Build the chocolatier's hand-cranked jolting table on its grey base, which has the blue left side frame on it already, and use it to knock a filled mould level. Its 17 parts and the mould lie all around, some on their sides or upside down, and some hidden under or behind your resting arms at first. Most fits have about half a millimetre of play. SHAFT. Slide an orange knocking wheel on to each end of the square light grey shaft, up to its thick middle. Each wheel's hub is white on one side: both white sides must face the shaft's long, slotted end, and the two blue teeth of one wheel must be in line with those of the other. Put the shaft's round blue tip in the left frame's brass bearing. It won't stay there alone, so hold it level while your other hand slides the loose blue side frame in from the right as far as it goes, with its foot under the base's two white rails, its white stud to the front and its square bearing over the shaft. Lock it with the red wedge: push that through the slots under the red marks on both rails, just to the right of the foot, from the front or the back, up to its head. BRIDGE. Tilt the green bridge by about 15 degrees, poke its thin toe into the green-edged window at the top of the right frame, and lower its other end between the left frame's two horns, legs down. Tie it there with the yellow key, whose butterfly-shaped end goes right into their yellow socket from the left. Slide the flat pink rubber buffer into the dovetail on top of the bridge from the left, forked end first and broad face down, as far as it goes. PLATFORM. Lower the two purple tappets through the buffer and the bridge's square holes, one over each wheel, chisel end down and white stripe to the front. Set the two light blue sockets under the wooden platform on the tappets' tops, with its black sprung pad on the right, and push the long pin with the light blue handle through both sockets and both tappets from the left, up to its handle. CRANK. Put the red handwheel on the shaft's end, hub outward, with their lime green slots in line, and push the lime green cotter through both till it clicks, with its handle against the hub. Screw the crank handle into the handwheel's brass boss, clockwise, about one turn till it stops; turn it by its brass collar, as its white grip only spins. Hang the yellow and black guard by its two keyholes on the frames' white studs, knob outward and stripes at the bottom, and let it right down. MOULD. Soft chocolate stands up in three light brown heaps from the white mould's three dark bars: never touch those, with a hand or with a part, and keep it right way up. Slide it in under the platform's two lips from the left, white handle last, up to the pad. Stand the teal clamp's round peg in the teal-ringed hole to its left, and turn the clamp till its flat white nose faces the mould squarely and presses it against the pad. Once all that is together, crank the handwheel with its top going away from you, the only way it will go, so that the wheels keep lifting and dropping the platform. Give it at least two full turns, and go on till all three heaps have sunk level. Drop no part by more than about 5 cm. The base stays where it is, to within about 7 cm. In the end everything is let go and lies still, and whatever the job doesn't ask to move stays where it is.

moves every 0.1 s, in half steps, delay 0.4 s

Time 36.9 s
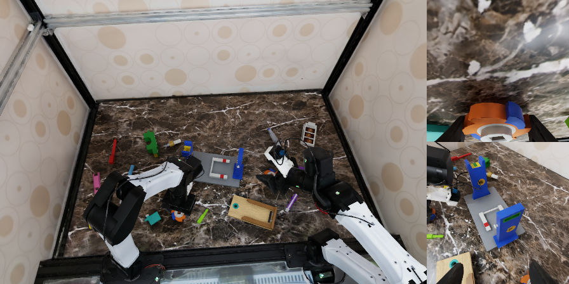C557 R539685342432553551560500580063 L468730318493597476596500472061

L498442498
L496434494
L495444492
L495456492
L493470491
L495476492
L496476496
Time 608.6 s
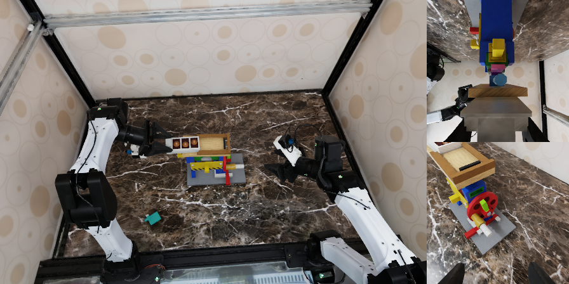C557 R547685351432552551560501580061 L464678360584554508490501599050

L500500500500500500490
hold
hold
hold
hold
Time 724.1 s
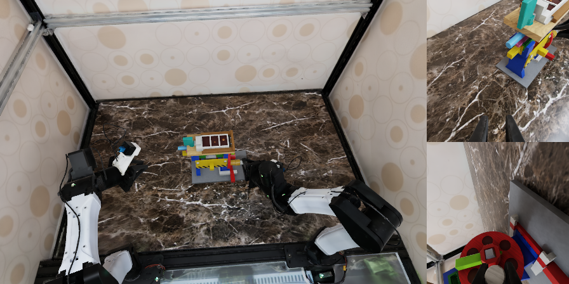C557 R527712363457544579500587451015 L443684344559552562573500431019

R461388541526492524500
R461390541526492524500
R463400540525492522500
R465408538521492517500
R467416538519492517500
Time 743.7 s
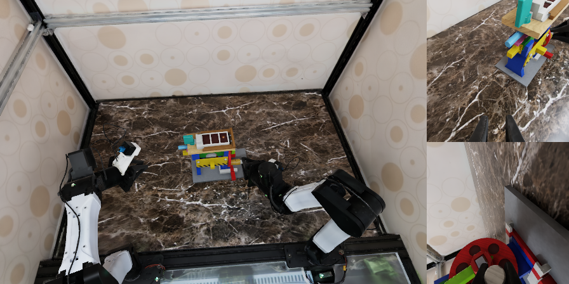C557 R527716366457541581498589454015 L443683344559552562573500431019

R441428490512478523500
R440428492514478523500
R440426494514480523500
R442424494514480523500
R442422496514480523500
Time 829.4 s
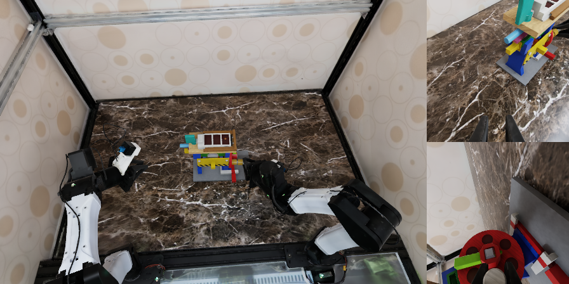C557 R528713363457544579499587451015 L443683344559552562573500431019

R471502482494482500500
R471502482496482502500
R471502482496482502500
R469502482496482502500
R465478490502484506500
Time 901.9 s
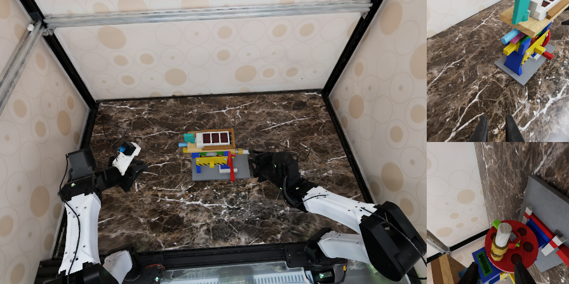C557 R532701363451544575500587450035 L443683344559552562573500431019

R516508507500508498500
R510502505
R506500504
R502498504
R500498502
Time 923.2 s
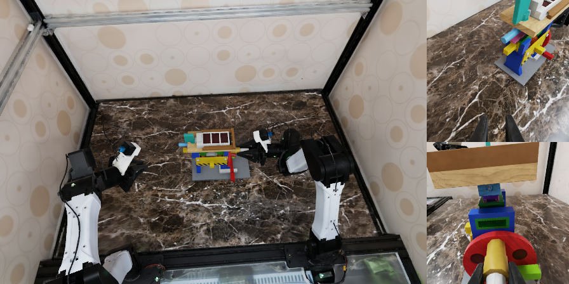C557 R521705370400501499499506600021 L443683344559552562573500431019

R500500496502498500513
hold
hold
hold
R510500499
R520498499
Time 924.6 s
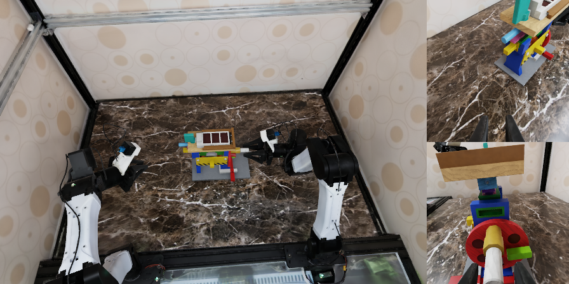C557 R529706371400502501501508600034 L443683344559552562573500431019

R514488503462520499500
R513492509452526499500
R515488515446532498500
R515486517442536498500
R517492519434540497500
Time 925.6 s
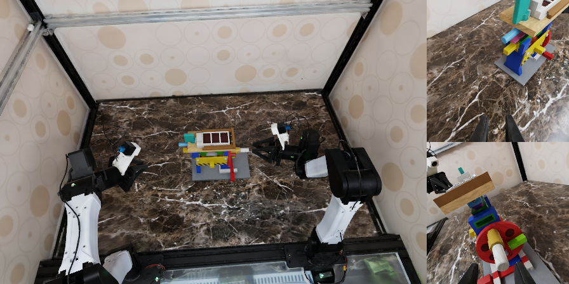C557 R536698371403508523524547585034 L443683344559552562573500431019

R505514508422544499500
R507516509422544499500
R507512509424544497500
R507506513428544497500
R505502510430544497500
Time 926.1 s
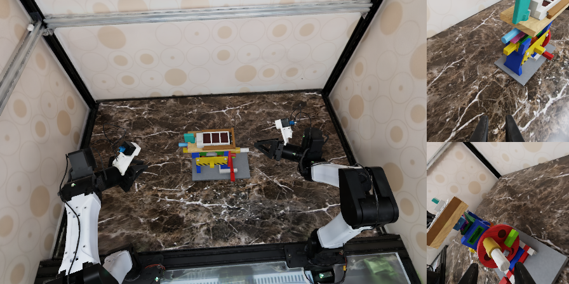C557 R538696372412523541543575550034 L443683344559552562573500431019

R505504508428544497500
R506506506428544497500
R504504504428544497500
R502504500430544495500
R502506498430544495500
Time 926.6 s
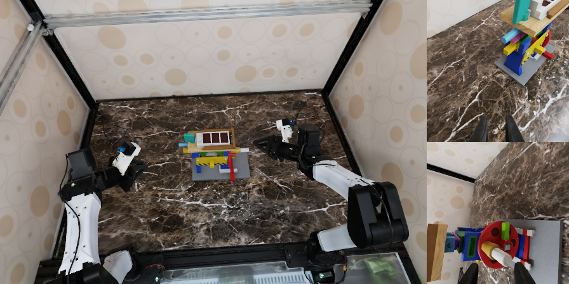C557 R538697372424544547551586502034 L443683344559552562573500431019

R500512496428544495500
R500520494426544495500
R499526492424544495500
R497524488424544495500
R495522488426544495500
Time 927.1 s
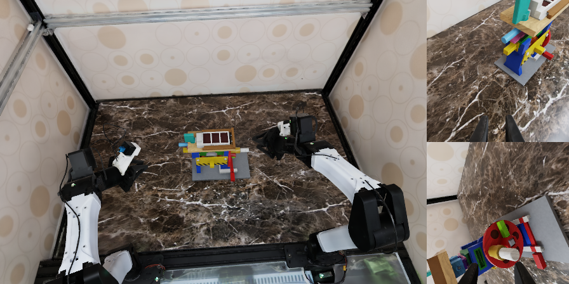C557 R537694373436563543546577456034 L443683344559552562573500431019

R495522484426542495500
R493522481426542495500
R491522479424542495500
R490522477424542495500
R488522473424542495500
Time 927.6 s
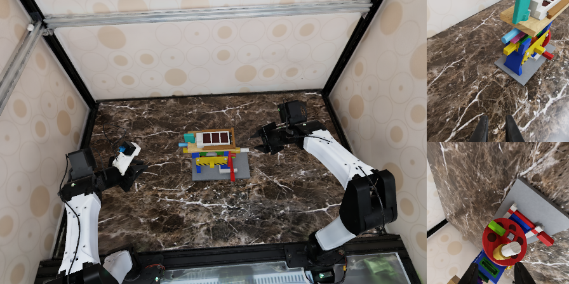C557 R535696373445579527531549419034 L443683344559552562573500431019

R492520473442530494500
R494516474460518497500
R496510476476508498500
R495506484484502499500
R495506490490500499500
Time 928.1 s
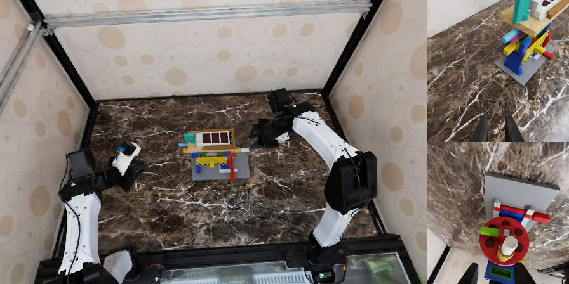C557 R533697373451587508509514401034 L443683344559552562573500431019

R492504493492498499500
R494506496494498500500
R496506498
hold
hold
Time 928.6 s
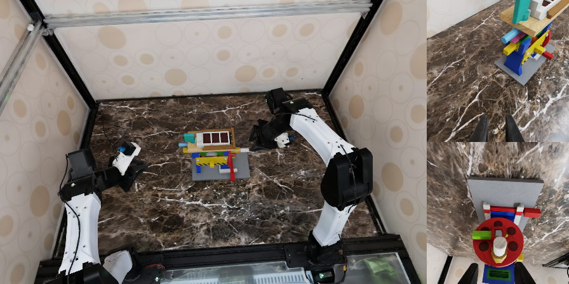C557 R533698370452588502505505400034 L443683344559552562573500431019

hold
hold
hold
R490512499
R484522501
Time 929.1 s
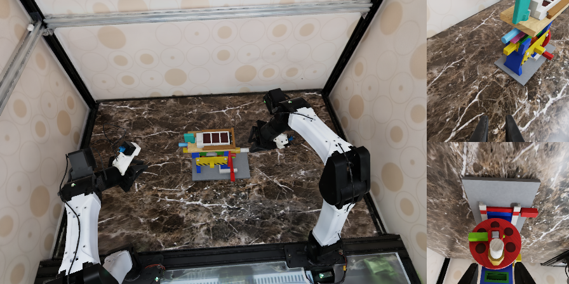C557 R532699370453588500506503400034 L443683344559552562573500431019

R482526501500500502500
R486534501
R490534501
R490532501
R492524503
R492524503
R494524504
R494524500
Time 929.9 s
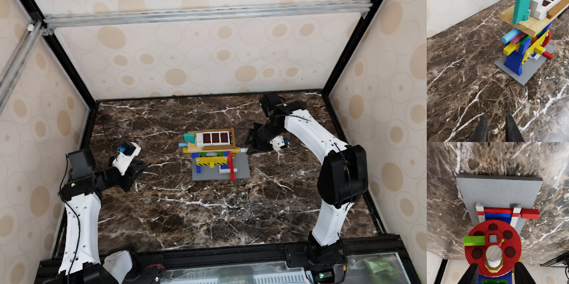C557 R529703369452588499507502400034 L443683344559552562573500431019

R496524500
R496522500
R498518500
R500516500
R500514498
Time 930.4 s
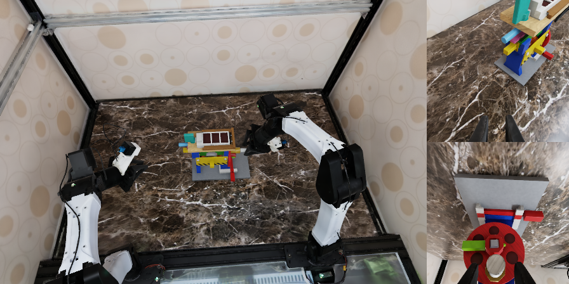C557 R528705370452588499507503400034 L443683344559552562573500431019

R502514498
R502514498
R502510498
R500506500500500498495
R500502502500500498495
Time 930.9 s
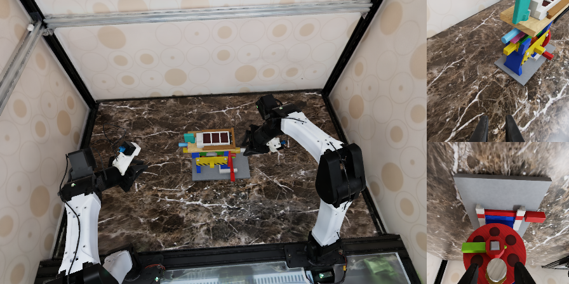C557 R527706370452588500506503400034 L443683344559552562573500431019

R500502500500500498495
R502500500500500498495
R502498502500500500495
R502498502500500500495
R502498502502500500495
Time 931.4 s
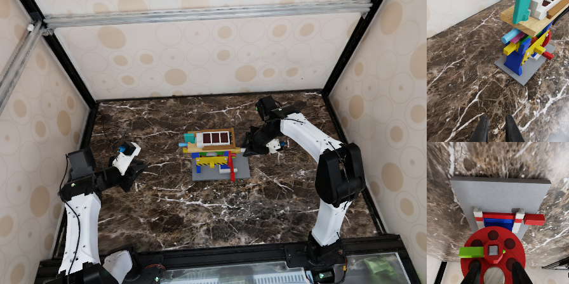C557 R527707369452588499506502400029 L443683344559552562573500431019

R502498502502500500495
R502498502502500500495
R502498500500500500495
R502498500500500500495
R502498500500500500495
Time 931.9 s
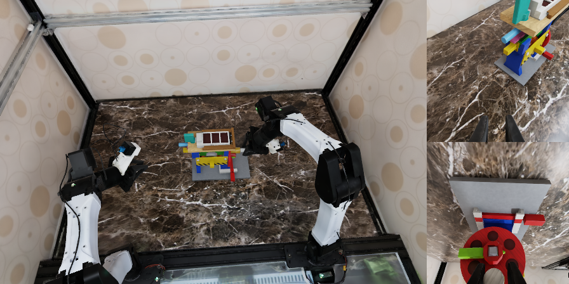C557 R527707369452588499506502400020 L443683344559552562573500431019

R500498500500500500495
R500498500500500500495
R500498500500500500508
hold
hold
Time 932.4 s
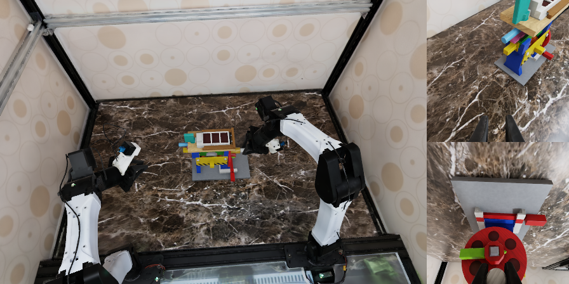C557 R527707370452588499506503400015 L443683344559552562573500431019

hold
R499494514506502500500
R498492528512502503500
R497488546520504503500
R494484560526504504500
R496486558522504504500
R496488556520504503500
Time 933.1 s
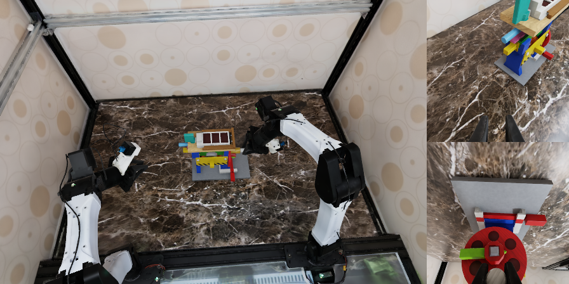C557 R527707370452588500506503400015 L443683344559552562573500431019

R496492556518504501500
R498496554516504501500
R500500554514504501500
R500504552512504501500
R501508544508502501500
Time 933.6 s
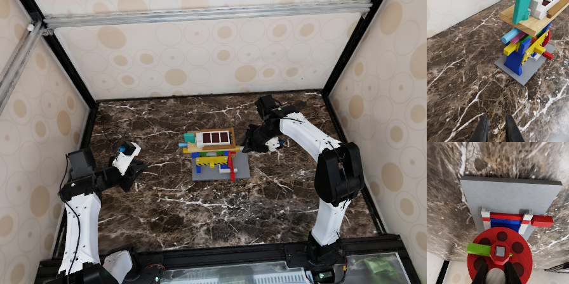C557 R527707372452588502506506400015 L443683344559552562573500431019

R502510532504502500500
R502512528504500500500
R502512522502500500500
R506516524502500496500
R508522529
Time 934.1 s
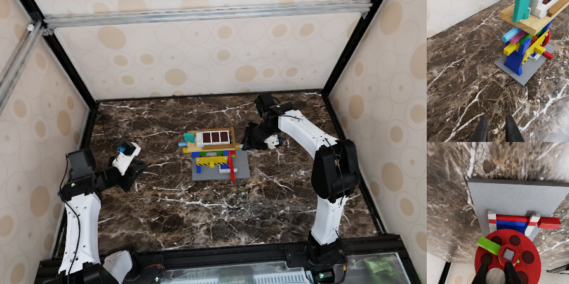C557 R527708376453588502505505400015 L443683344559552562573500431019

R508526523502500496500
R509532521500500496500
R509534515498500494500
R511538511496500494500
R512542505494500494500
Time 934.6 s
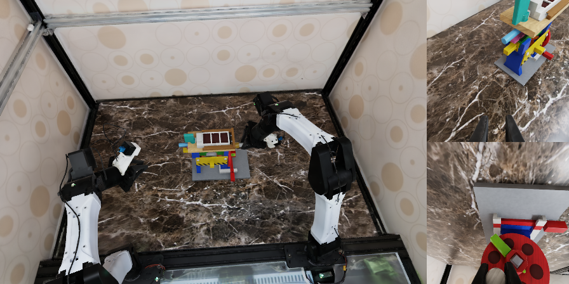C557 R527710378453588501505504400015 L443683344559552562573500431019

R512544499494500494500
R510544495492500493500
R511548493492498493500
R509548491490498495500
R509548489490498497500
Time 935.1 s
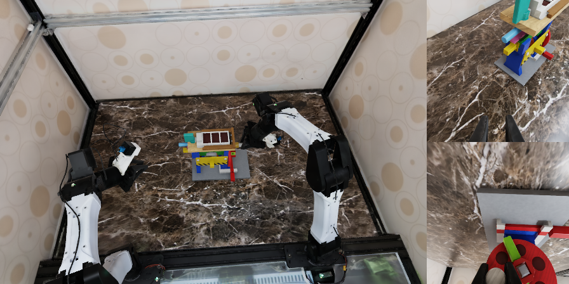C557 R527713379453589501505503400015 L443683344559552562573500431019

R505542490492498499500
R503530490496498500500
R501522492498498502500
R498518496500498504500
R498512496
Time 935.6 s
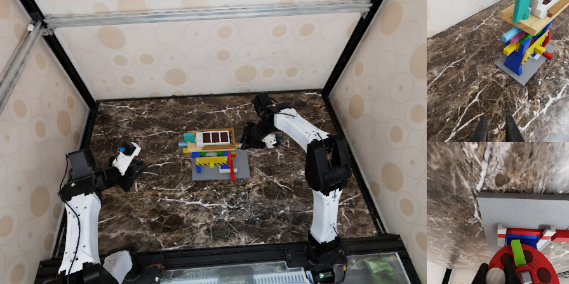C557 R527714380453588500505503400015 L443683344559552562573500431019

R498510494
R498508494
R498508494
R498506496
R498506494
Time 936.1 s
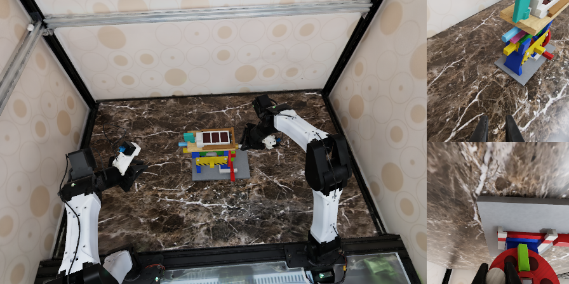C557 R527716380453588501505504400015 L443683344559552562573500431019

R498504496
R498502496
R498500496
R498500496
R498500496
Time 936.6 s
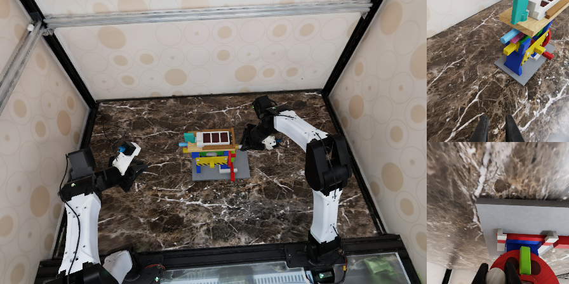C557 R527717380453588501505504400015 L443683344559552562573500431019

R498500496
R498500496
R498500496
R498500496
R498502496
R498502496
hold
R502502496498500498500
R504504496
R509514491492500495500
R511524485491500491500
R514538473485500489500
R517550461481500487500
R519550457479500486500
R519550453479500486500
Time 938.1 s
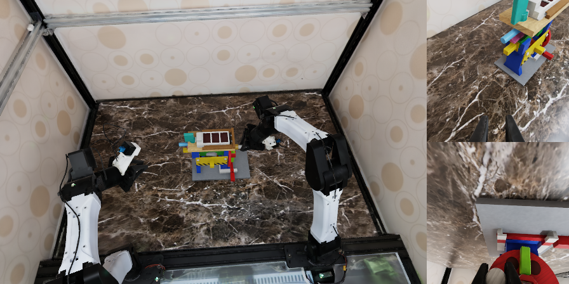C557 R527717379452588500506503400015 L443683344559552562573500431019

R519546451479500488500
R518544449479500488500
R518538449481500489500
R515532453483498487500
R515524463487500489500
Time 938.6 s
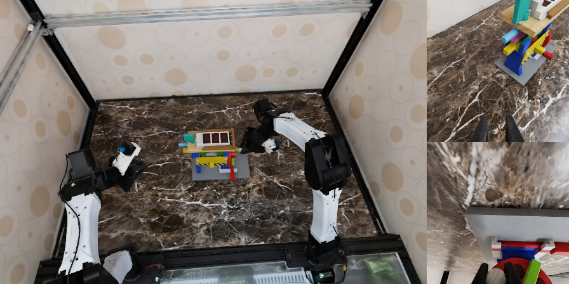C557 R527721377452588497506500400015 L443683344559552562573500431019

R514520471493500487500
R512518473497500490500
R510514477499500490500
R510512479501500490500
R508510478501500490500
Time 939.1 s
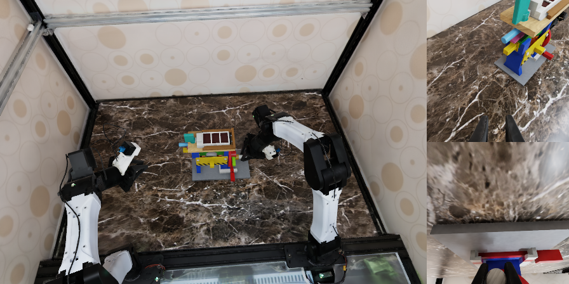C557 R527724372451587491507494400015 L443683344559552562573500431019

R509514461493500489500
R510520443485498487500
R510518439483498487500
R508514438483498489500
R506512444487498489500
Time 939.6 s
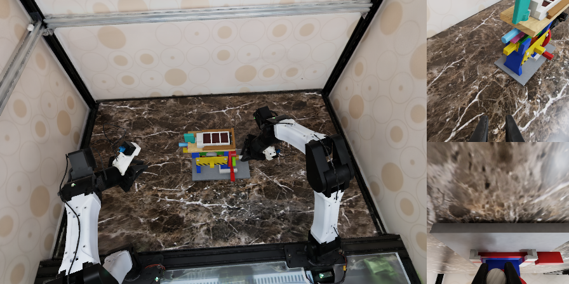C557 R527724372450586495507498400015 L443683344559552562573500431019

R506510444487498489500
R504508442487498489500
R504506442485498491500
R502502448487498491500
R501498450489498491500
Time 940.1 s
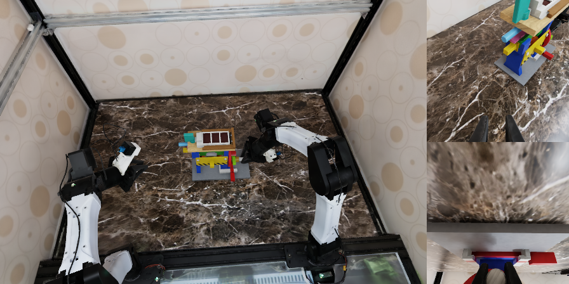C557 R527724369449586496507499400015 L443683344559552562573500431019

R501494456493500491500
R499490462494500494500
R500490474499500492500
R503494488503502492500
R503496490503502492500
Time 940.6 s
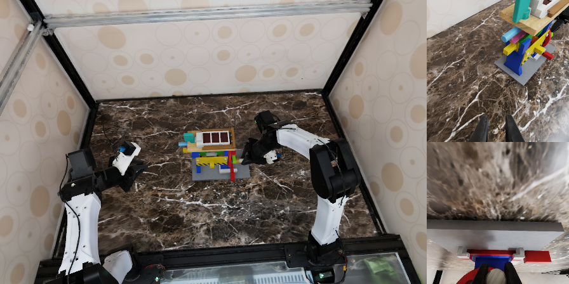C557 R527724367449586496507500400015 L443683344559552562573500431019

R502494494505502492500
R504494500507504490500
R504494500507504490500
R504496498505504490500
R504494498505502492500
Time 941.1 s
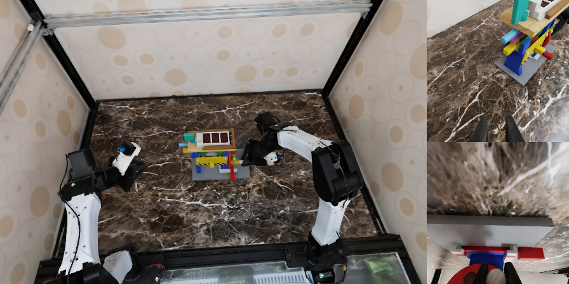C557 R527723366449586497507501400015 L443683344559552562573500431019

R504494498505502492500
R504494498505502492500
R504494498505502492500
R504496500503502492500
R504498500
hold
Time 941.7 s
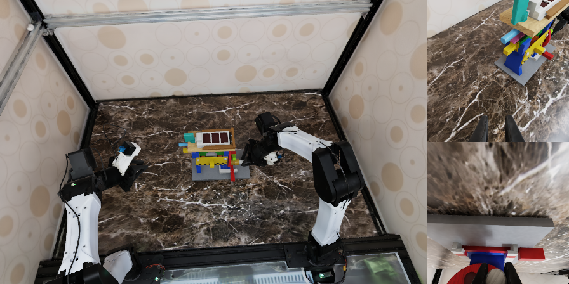C557 R527723366449586498506502400015 L443683344559552562573500431019

hold
hold
hold
R500498496
R499496492496500500500
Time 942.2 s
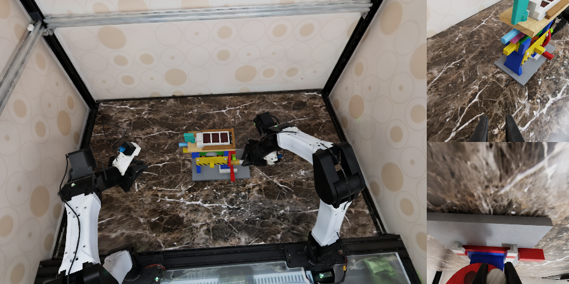C557 R528722365452587500506503400015 L443683344559552562573500431019

R497494486494498502500
R496492478492498503500
R494484472492496505500
R492478467491496507500
R490474471493496508500
R490472477495496510500
R487470485499498510500
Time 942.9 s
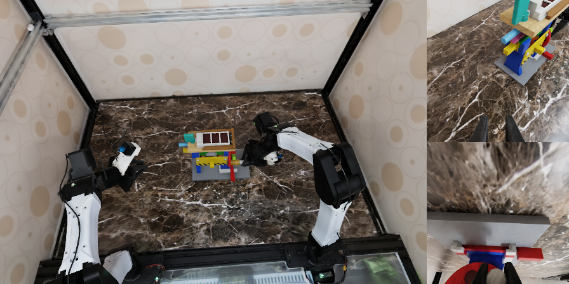C557 R528722365452588499506502400015 L443683344559552562573500431019

R487466489501498510500
R487460491503498510500
R486456495505498512500
R486458503505498512500
R485456507507498513500
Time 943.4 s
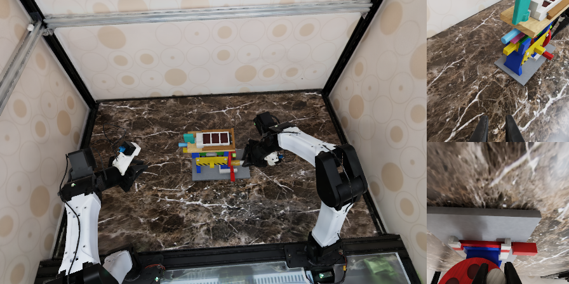C557 R528720363453588499506502400015 L443683344559552562573500431019

R485460511507500511500
R487458513509500511500
R489456515509500509500
R489454517509500509500
R486444529513500511500
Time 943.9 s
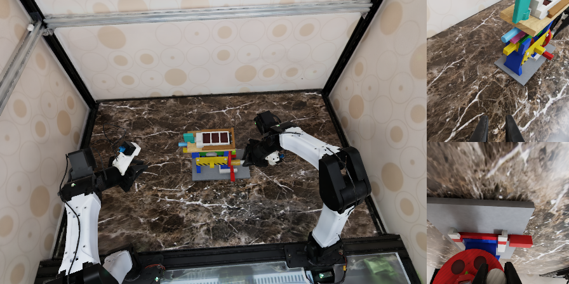C557 R528717362452588500506503400015 L443683344559552562573500431019

R481432539519500515500
R481436545521500516500
R483444549521502514500
R482446553521502514500
R484446557523502514500
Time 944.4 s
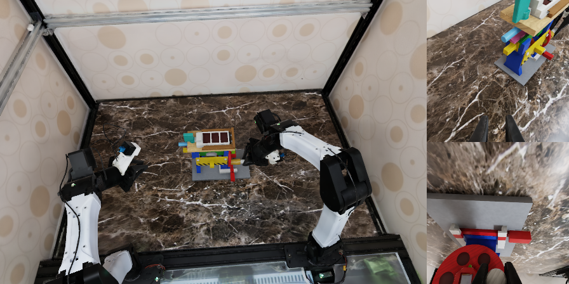C557 R528714363453588500506503400015 L443683344559552562573500431019

R484450559521502514500
R484450563523502516500
R482454563521500514500
R484460563521500514500
R486468557515500513500
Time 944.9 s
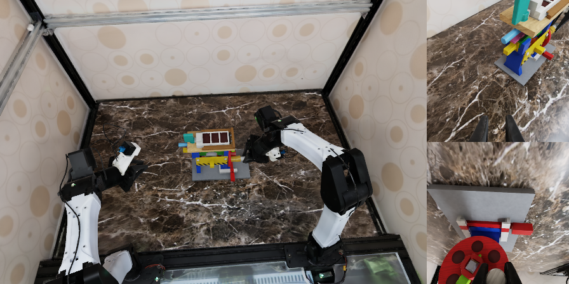C557 R528711364454589501506504400015 L443683344559552562573500431019

R488474553513500511500
R488474553513500511500
R490476553513500511500
R489474569519502511500
R488470587527502514500
